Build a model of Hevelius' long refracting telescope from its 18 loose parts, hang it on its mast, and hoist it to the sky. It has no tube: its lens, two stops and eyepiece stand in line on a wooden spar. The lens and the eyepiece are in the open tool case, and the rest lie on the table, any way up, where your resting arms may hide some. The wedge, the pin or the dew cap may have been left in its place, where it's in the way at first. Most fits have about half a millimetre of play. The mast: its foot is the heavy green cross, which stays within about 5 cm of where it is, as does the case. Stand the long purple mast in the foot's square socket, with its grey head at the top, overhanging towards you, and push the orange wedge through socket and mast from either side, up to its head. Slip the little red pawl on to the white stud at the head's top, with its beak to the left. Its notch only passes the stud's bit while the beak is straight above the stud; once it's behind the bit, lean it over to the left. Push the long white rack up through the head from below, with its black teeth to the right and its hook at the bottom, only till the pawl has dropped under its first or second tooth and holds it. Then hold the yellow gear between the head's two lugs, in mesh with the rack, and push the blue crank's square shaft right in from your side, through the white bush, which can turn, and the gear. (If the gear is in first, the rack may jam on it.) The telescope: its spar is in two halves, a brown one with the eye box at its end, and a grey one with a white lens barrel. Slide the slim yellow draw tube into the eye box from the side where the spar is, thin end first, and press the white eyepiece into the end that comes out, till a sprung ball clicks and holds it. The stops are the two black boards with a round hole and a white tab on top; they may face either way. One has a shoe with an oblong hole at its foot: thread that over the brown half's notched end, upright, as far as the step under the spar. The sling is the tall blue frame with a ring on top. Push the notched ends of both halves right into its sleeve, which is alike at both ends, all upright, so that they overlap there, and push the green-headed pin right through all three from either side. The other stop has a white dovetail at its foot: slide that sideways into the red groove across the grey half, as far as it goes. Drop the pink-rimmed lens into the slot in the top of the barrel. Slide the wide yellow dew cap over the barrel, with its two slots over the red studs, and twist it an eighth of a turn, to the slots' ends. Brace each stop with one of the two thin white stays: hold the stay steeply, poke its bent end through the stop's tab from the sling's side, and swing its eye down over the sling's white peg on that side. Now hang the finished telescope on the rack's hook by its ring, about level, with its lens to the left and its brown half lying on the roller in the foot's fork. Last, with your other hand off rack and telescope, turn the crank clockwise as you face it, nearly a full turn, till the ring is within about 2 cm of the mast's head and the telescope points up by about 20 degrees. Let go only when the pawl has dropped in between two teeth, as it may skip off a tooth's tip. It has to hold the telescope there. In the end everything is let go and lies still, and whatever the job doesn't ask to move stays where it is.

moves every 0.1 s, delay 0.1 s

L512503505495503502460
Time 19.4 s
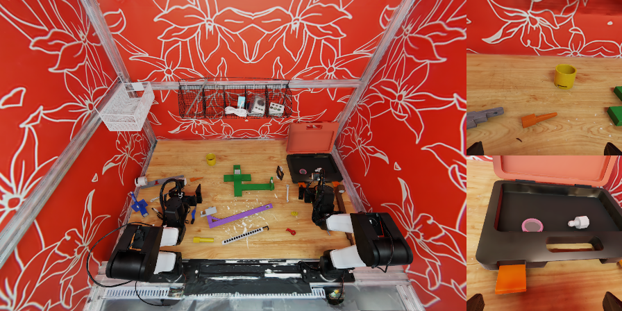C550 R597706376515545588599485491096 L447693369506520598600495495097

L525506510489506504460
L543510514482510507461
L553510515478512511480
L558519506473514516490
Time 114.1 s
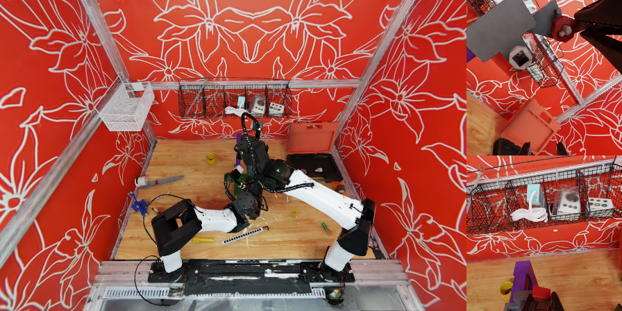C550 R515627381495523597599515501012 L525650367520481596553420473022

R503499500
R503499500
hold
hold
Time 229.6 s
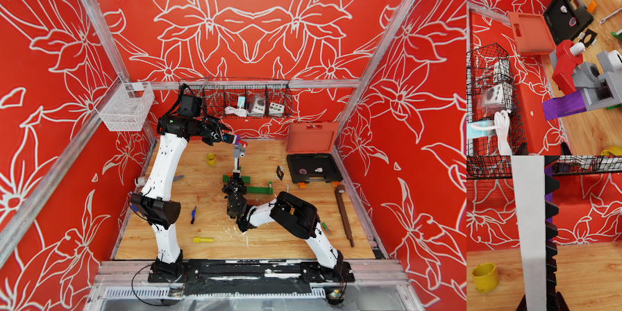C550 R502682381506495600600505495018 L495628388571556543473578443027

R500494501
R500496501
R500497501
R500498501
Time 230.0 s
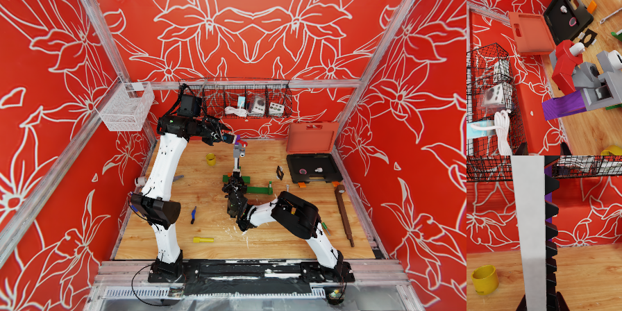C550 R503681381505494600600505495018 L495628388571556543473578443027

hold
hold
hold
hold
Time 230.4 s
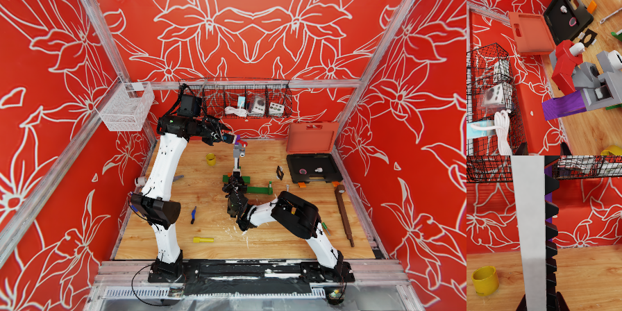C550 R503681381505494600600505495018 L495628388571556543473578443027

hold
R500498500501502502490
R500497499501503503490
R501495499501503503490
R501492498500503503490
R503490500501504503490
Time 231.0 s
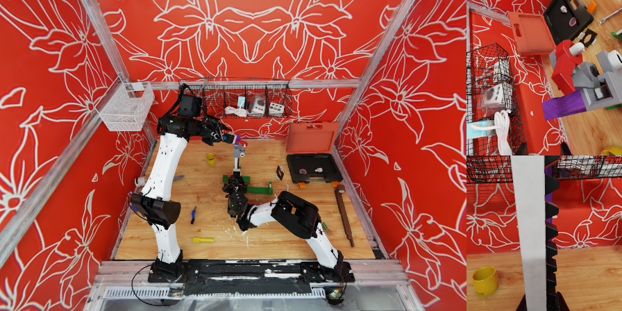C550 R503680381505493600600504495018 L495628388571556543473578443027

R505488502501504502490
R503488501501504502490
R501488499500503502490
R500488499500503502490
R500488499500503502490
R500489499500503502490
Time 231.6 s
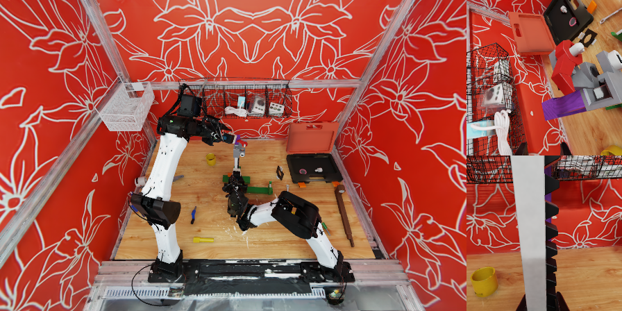C550 R503680381505493600600504495018 L495628388571556543473578443027

R500489499500503502490
R500490499500503502490
R500490499501503502490
R500491499501502502490
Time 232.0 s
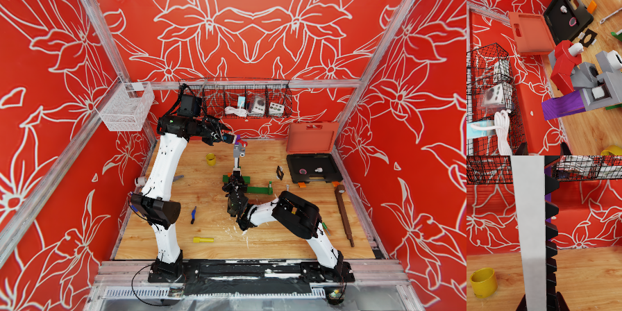C550 R503679381507494600600504494018 L495628388571556543473578443027

R500493499
R499493499
R500493499
R500494499
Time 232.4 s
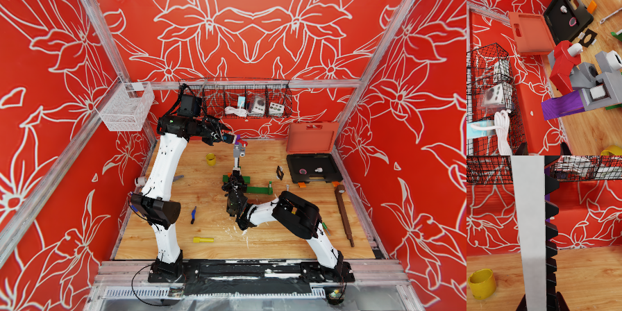C550 R503679381508494600600504493018 L495628388571556543473578443027

R500494499
R500495499
R500495500
R500495500
R500496500
R500496500
R500496500
R500496500
R500496500
R500496500
R500497500
R500497500
R500497500
R499497500
R500497500
R500497500
R499497500
R500497500
R498495501502500504490
R496494501504500506490
R497490501504500506490
R497486500504500505490
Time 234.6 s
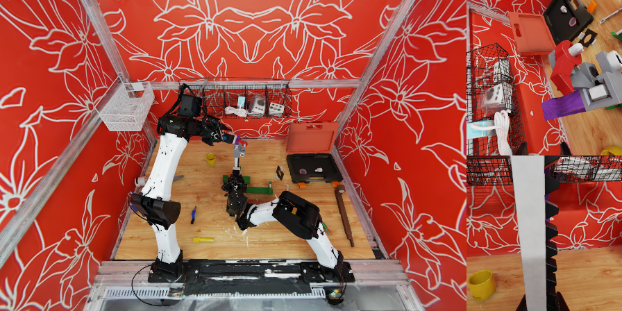C550 R503678381508493599600504492018 L495628388571556543473578443027

R500484502504500505490
R502482503504500504490
R500482502504500504490
R498481500503500503490
R498481500503500504490
R498481501503499504490
R498481501503499504490
R498481500503499504490
R498482500503499504490
R498482500503499504490
R498482500503499504490
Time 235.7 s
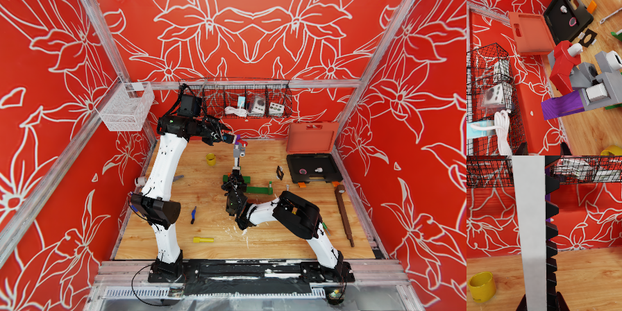C550 R503677381508493599600504492018 L495628388571556543473578443027

R498483500503499504490
R498484500503499504490
R498487500503499504490
R498489500503499503490
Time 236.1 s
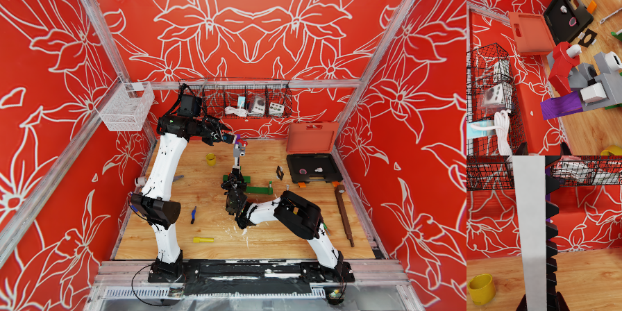C550 R503676382509493599600504491018 L495628388571556543473578443027

R498490500503498503490
R498491499503498503490
R498492499503498503490
R498493499503499504490
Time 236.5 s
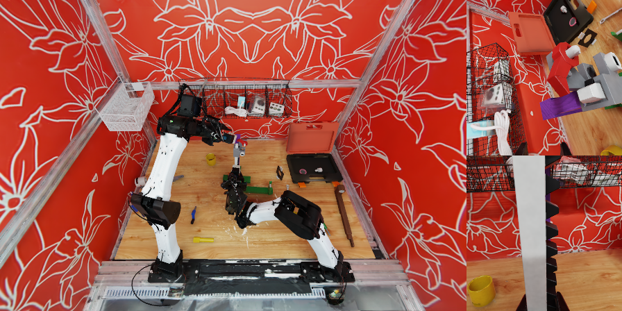C550 R503675382509493599600504491018 L495628388571556543473578443027

R499495499503499504490
R499496499502499504490
R499496499502499504490
R499496499502499504490
R499496499502499504490
R499496499502499504490
R499496499502499504490
R500496499502499504490
R499496499502499504490
R500496499502499504490
R500496499502499504490
R499492499502499504490
R499488499502499504490
R500482499502499504490
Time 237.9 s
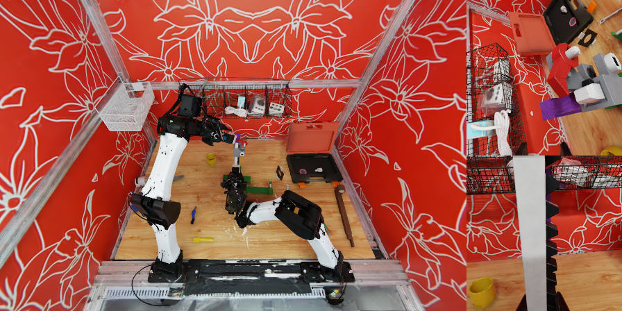C550 R503674382509493599600504491018 L495628388571556543473578443027

R500476498503499505490
R500473499503499505490
R500473499504500504490
R501473500504500505490
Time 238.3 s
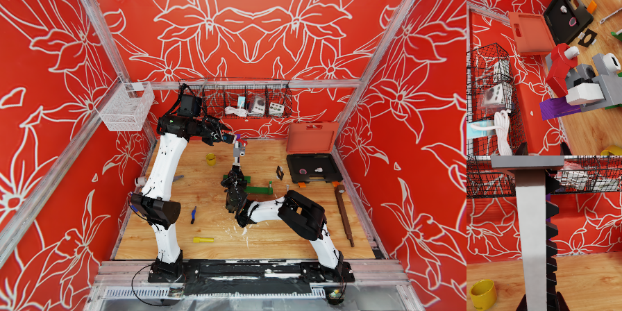C550 R503671382509493599600504492018 L495628388571556543473578443027

R502472502504500505490
R501468500504500505490
R499466497504499506490
R500467497503499505490
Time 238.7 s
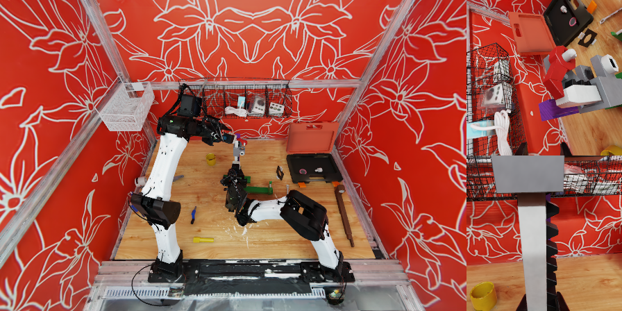C550 R503668382509493599600504491018 L495628388571556543473578443027

R500468498503499504490
R499475498503500504490
R499485498503500504490
R499490498502500504490
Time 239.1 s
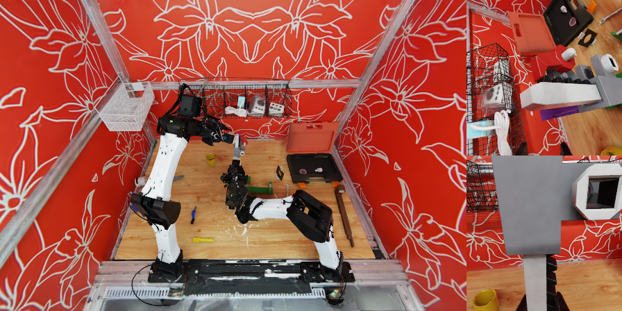C550 R503663382509493599600504492018 L495628388571556543473578443027

R499490498502500503490
R499490498502500504490
R499491498502500504490
R499491498502500503490
R499491498502500504490
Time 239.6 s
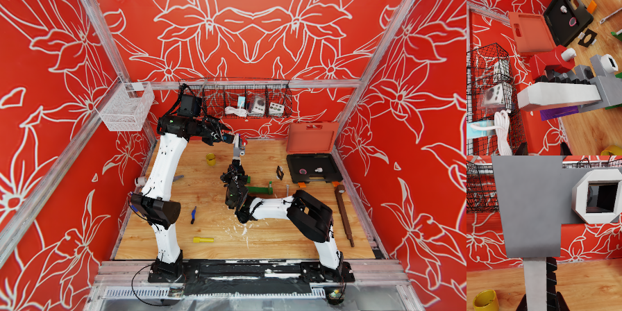C550 R503662382509493599600504491018 L495628388571556543473578443027

R500492499502500503490
R500492499503500503490
R501493499503500503490
R501493499502500504490
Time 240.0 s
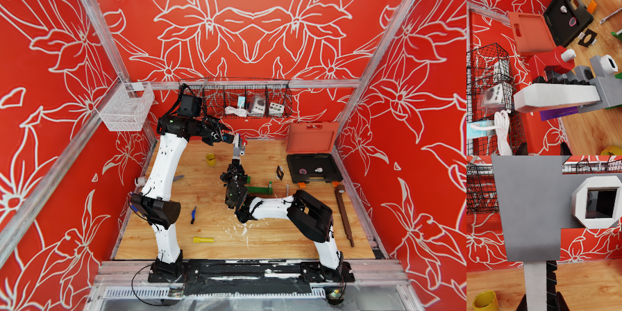C550 R503662382509493599600504491018 L495628388571556543473578443027

R501494499502500503490
R501495499502500503490
R501495499502500504490
R501495500502500504490
R501495499502500504490
R501496499502500503490
R501496499502500503490
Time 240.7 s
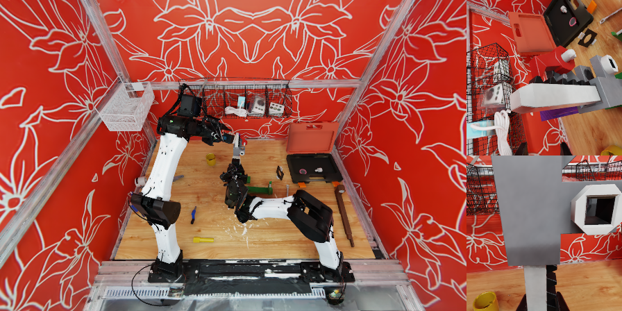C550 R503661382509493599600504491018 L495628388571556543473578443027

R501496500502500503490
R502496500502500504490
R501496499502500503490
R501496499502500503490
R501496499502500504490
R500491500503500504490
R498487501503500505490
R498487501503500504490
R499486501503500503490
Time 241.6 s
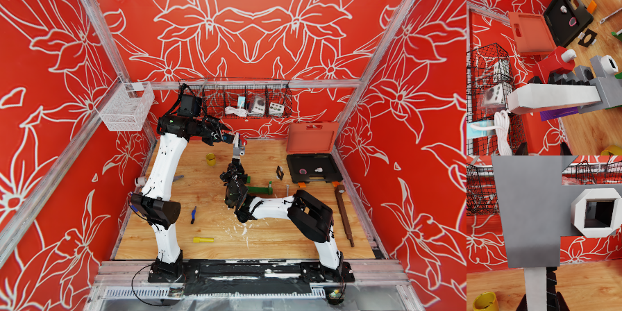C550 R503661382510493599599504490018 L495628388571556543473578443027

R499488500503499503490
R498489500503499503490
R498489500503499503490
R499490500503499503490
R499490500503499503490
